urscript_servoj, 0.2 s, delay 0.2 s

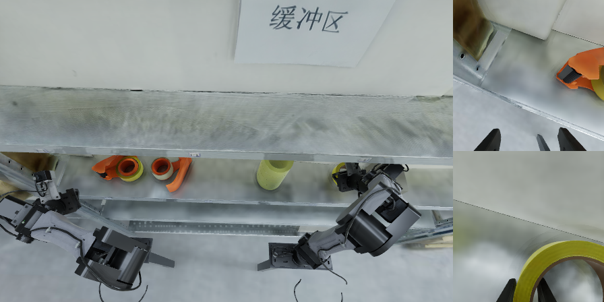R joints -47 93 49 -28 -32 -56, 288 -475 55, 57 19 -80, 26 -96 -4, 22. L joints 71 47 31 -41 33 40, 150 479 125, 66 25 -71, 36 -93 1, 56. Camera -80 -45 893, 48 0 -88, 3 -100 2
servoj([-0.8122, 1.6208, 0.8596, -0.4934, -0.5617, -0.9796]) # right
rq_move(194) # right
servoj([1.2364, 0.8199, 0.5460, -0.7197, 0.5818, 0.7026]) # left
rq_move(99) # left

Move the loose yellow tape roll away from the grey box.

servoj([-0.8145, 1.6000, 0.8524, -0.4783, -0.5573, -0.9844]) # right
rq_move(255) # right
rq_move(98) # left
